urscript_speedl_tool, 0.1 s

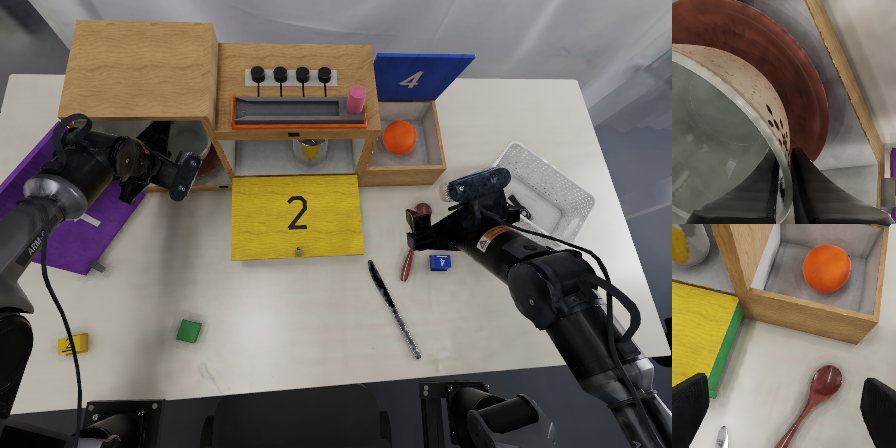R 207 498 183, -19 77 62, 96 0 29, 86. L -276 617 310, -6 90 44, -44 37 -82, 5. Camera 707, 8 95 30, 100 -9 0

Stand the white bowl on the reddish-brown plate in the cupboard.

speedl(in_tool([0.000, 0.000, 0.000, 0.00, 0.00, 0.00]), a=5) # right
rq_move(35) # right
speedl(in_tool([0.000, 0.000, 0.000, 0.00, 0.00, 0.00]), a=5) # left
rq_move(255) # left
